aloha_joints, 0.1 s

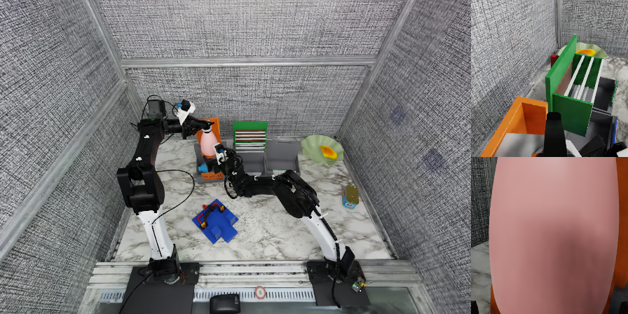R joints 48 138 92 45 13 -1, 475 167 166, 82 57 0, 57 -82 4, 92. L joints 7 116 114 -40 71 44, 492 202 328, 35 -91 -23, -94 -34 -6, 13. Camera -156 56 856, 66 1 -75, -1 -100 -2
[0.116, 2.016, 1.982, -0.701, 1.235, 0.772, 0.14, 0.836, 2.412, 1.609, 0.788, 0.224, -0.009, 0.99]

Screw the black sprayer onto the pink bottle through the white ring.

[0.118, 2.009, 1.981, -0.697, 1.217, 0.760, 0.00, 0.860, 2.295, 1.468, 0.863, 0.287, -0.005, 1.00]
